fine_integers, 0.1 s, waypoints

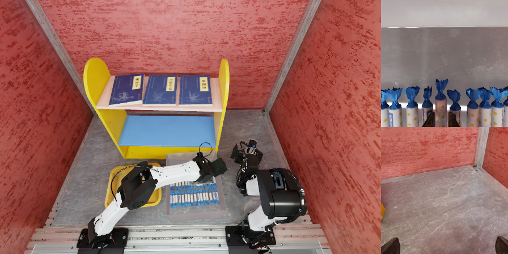R 372 -344 115, 95 -21 -23, -23 -97 -5, 93. L 253 -112 28, 35 1 -94, 6 -100 1, 13. Camera -118 -62 887, 63 0 -77, -1 -100 -1
37176,-34375,11491,23603,-3174,18814,9320,25311,-11173,2840,-30872,-1023,-5628,1337

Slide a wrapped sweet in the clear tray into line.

37178,-34388,11501,23602,-3203,18826,9320,25114,-10970,2040,-30809,-1052,-5523,1368
